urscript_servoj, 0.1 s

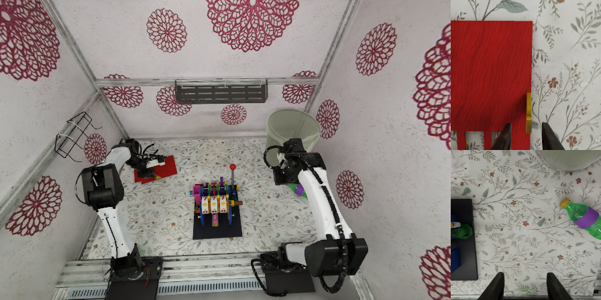R joints 0 76 79 -76 -1 0, 270 -303 234, 32 0 -95, 0 -100 0, 43. L joints 10 127 99 -59 19 80, 439 324 57, 12 -32 -94, -95 -31 -1, 28. Camera -116 -46 884, 65 -3 -76, -4 -100 0
servoj([-0.0071, 1.3198, 1.3765, -1.3283, -0.0178, 0.0027]) # right
rq_move(140) # right
servoj([0.1712, 2.2151, 1.7350, -1.0334, 0.3331, 1.4045]) # left
rq_move(180) # left

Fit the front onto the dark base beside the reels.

rq_move(139) # right
servoj([0.1649, 2.2485, 1.7089, -0.9876, 0.3321, 1.3944]) # left
rq_move(182) # left
